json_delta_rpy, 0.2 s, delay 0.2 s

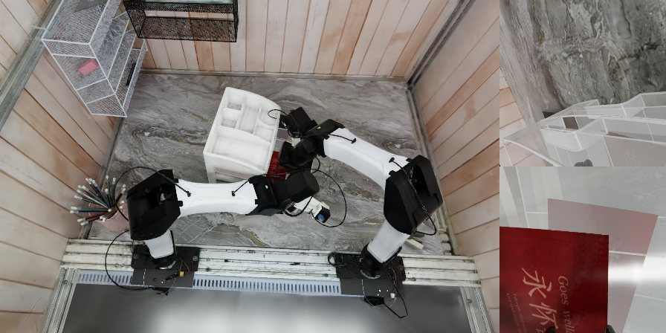R 274 -44 97, 7 35 -94, -23 -91 -35, 28. L 204 -96 124, 56 -47 -68, -51 45 -73, 0. Camera -166 42 934, 47 2 -88, 4 -100 0

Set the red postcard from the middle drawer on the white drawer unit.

{"right": {"position": {"x": -0.2, "y": 0.1, "z": 6.4}, "rotation": {"roll": 3.8, "pitch": -0.6, "yaw": -0.3}, "grip": 0.31}}
